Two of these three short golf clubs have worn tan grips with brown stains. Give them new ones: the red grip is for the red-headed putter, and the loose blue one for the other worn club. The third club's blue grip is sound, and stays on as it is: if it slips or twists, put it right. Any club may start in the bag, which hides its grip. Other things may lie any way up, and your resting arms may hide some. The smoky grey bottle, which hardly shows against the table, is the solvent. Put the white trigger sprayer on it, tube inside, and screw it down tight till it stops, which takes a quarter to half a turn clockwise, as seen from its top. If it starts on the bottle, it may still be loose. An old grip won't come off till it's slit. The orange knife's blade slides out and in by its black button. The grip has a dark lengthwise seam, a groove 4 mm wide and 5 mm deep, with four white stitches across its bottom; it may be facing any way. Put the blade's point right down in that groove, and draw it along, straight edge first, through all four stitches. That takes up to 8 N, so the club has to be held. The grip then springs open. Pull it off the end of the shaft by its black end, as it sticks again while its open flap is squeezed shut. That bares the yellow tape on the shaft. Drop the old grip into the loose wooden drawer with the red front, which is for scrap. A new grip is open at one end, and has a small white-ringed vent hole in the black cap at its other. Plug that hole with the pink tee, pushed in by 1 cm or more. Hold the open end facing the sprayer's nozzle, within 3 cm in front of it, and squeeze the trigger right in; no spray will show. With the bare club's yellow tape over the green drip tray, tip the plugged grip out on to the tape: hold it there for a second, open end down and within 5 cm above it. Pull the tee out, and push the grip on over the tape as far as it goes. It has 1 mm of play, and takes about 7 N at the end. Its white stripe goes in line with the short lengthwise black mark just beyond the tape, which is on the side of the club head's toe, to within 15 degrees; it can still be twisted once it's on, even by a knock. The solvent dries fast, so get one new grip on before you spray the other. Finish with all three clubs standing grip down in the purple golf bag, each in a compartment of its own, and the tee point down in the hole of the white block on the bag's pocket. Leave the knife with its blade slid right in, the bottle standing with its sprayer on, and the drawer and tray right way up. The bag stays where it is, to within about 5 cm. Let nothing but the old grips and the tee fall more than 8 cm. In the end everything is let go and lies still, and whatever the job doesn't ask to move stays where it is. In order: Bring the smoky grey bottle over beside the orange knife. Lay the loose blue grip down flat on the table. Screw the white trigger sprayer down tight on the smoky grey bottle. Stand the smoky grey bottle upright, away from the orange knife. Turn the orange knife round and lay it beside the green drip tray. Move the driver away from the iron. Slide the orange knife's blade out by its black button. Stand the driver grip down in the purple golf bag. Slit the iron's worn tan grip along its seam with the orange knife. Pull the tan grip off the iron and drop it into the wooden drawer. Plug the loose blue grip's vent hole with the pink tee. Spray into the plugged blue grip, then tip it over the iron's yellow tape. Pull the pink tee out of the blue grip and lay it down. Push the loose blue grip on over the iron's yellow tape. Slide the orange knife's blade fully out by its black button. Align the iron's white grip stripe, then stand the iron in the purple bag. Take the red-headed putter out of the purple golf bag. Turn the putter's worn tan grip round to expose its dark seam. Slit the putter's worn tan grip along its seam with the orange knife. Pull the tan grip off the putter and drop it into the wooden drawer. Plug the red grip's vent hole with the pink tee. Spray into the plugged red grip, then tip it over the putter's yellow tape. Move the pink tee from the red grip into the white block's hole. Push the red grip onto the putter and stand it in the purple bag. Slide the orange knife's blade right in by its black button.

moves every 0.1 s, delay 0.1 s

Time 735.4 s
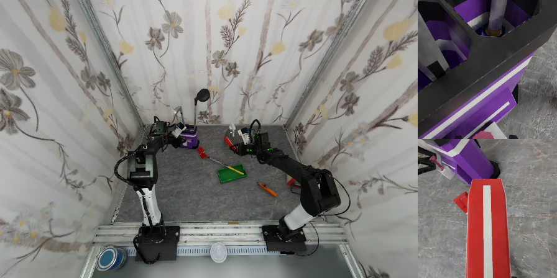C551 R534679384429552548570549552027 L460696411557564551567500426030

L483466482
L489462480497496497506
L499462480495494495506
L511474480490491492500
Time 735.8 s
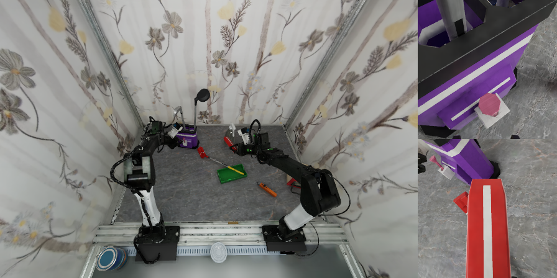C551 R534679384429552548570549552027 L455692406555567550571495429035

L517486480485488490500
L520494480482485490500
L522497480481483490500
L521496481482482492500
